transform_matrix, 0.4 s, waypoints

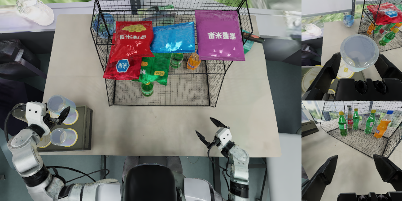R 214 -229 116, 74 58 -34, 62 -79 -1, 81. L 287 331 249, 81 -24 -54, -27 -96 2, 68. Camera 136 -3 843, 26 0 -96, -3 -100 -1
right matrix: 0.276 0.617 0.737 0.214 0.204 -0.787 0.583 -0.229 0.939 -0.010 -0.343 0.116; gripper: 0.081
left matrix: 0.526 -0.273 0.805 0.287 -0.133 -0.962 -0.239 0.331 0.840 0.019 -0.543 0.249; gripper: 0.068

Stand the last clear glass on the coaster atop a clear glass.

right matrix: 0.276 0.617 0.737 0.214 0.204 -0.787 0.583 -0.229 0.939 -0.011 -0.343 0.116; gripper: 0.082
left matrix: 0.509 -0.166 0.845 0.283 -0.076 -0.986 -0.148 0.360 0.858 0.011 -0.514 0.249; gripper: 0.056
